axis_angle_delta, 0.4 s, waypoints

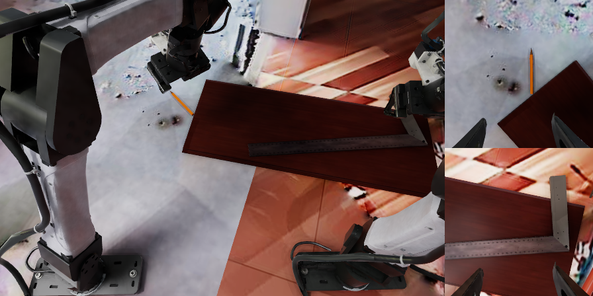R 298 -403 131, 42 0 -91, -1 -100 -1, 73. L 379 91 139, 28 22 -93, 60 -80 -1, 69. Camera -106 2 617, 54 -2 -84, -2 -100 1

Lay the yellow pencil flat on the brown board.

right position: 0.0 -3.5 -1.7; rotation: 0.65 0.39 -0.65 11.1; gripper: 8.0
left position: 3.5 -0.4 -5.5; rotation: -0.56 0.83 0.05 7.4; gripper: 4.5
